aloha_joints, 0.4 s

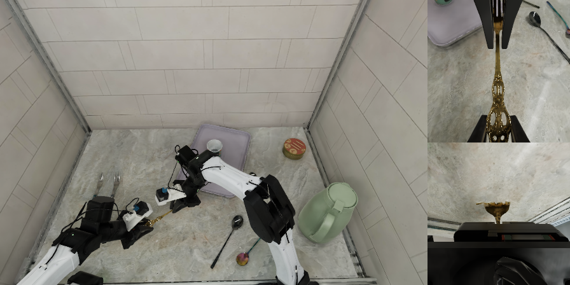R joints 41 119 97 -58 -42 -73, 248 68 121, -34 58 -74, -87 -49 1, 12. L joints -16 48 24 -27 31 32, 195 155 104, 36 -65 -66, -87 -50 1, 24. Camera -110 -64 889, 65 -1 -76, -2 -100 0
[-0.272, 0.844, 0.421, -0.463, 0.546, 0.559, 0.26, 0.722, 2.069, 1.697, -1.011, -0.728, -1.276, 0.13]

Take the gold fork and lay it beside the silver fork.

[-0.272, 0.835, 0.418, -0.447, 0.548, 0.557, 0.00, 0.724, 2.070, 1.698, -1.017, -0.734, -1.272, 0.35]
